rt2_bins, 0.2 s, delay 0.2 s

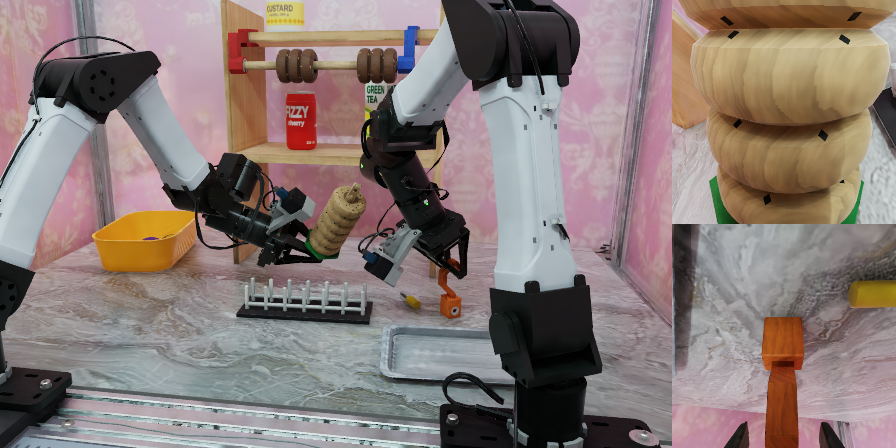R 329 -228 79, 25 -44 -86, 87 50 0, 39. L 412 -4 65, 18 -90 -40, -86 6 -51, 20. Camera -508 -185 358, 96 15 -25, 16 -99 0

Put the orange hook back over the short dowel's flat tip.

0 128 128 128 128 128 128 248 128 128 128 128 128 128 234
